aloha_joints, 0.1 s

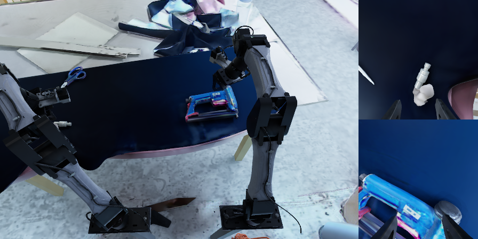R joints 3 127 131 -82 -17 -29, 468 -156 168, 18 32 -93, 56 -81 -16, 61. L joints 42 116 121 -87 17 111, 333 472 193, 28 -13 -95, -91 -36 -22, 46. Camera -118 22 831, 54 -1 -84, -2 -100 0
[0.736, 2.031, 2.115, -1.515, 0.292, 1.940, 0.50, 0.051, 2.219, 2.291, -1.425, -0.298, -0.504, 0.67]

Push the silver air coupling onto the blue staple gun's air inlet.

[0.755, 2.137, 2.191, -1.554, 0.284, 2.036, 0.49, -0.008, 2.172, 2.288, -1.403, -0.245, -0.048, 0.68]
